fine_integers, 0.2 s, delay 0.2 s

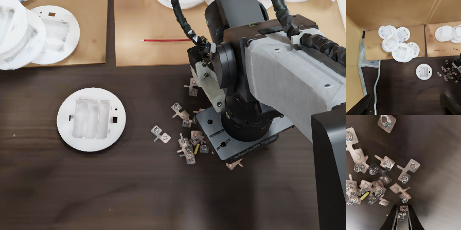R 241 -92 13, -1 0 -100, 46 -89 -1, 16. L 279 197 324, 50 2 -87, 0 -100 -3, 93. Camera -1 -1 712, 38 -1 -93, 0 -100 1
24098,-9185,1311,-30465,-7505,182,1606,27940,19736,32390,-30126,155,-8033,9320

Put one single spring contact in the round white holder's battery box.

24122,-9138,1056,-30456,-7551,179,516,27932,19727,32392,-30130,157,-8031,9320
